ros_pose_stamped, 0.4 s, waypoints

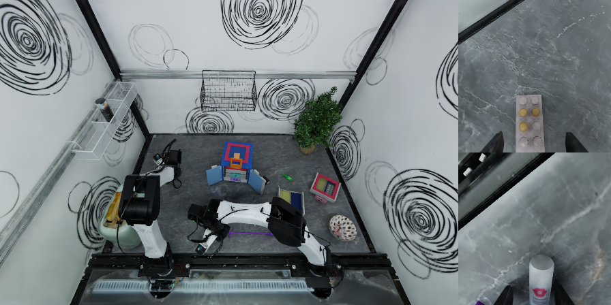R 123 99 16, 0 -1 -100, 59 81 -1, 37. L 418 384 49, 42 49 -77, 76 -65 0, 52. Camera -126 52 888, 64 0 -77, 0 -100 1
right_pose: {position: {x: 0.1232, y: 0.0991, z: 0.0156}, orientation: {x: 0.312, y: 0.950, z: -0.006, w: 0.001}}
right_gripper: {position: 0.0367}
left_pose: {position: {x: 0.4179, y: 0.3840, z: 0.0491}, orientation: {x: -0.855, y: -0.391, z: -0.309, w: 0.144}}
left_gripper: {position: 0.0515}

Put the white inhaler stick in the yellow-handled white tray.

right_pose: {position: {x: 0.1269, y: 0.1025, z: 0.0145}, orientation: {x: 0.317, y: 0.948, z: 0.002, w: 0.003}}
right_gripper: {position: 0.0359}
left_pose: {position: {x: 0.4180, y: 0.3839, z: 0.0492}, orientation: {x: -0.855, y: -0.392, z: -0.309, w: 0.143}}
